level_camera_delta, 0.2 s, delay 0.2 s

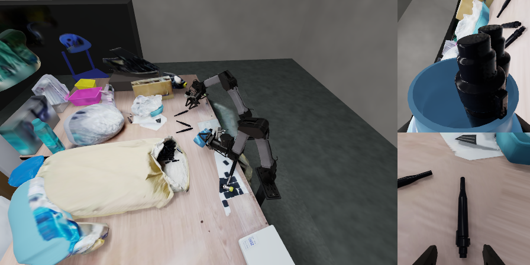R -84 902 1280, -67 59 -45, -55 0 84, 50. L 28 844 855, -79 4 61, 29 91 31, 83. Camera 954, 0 68 73, 100 0 0

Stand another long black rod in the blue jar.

R495519499500500500501 L500500500500500500459
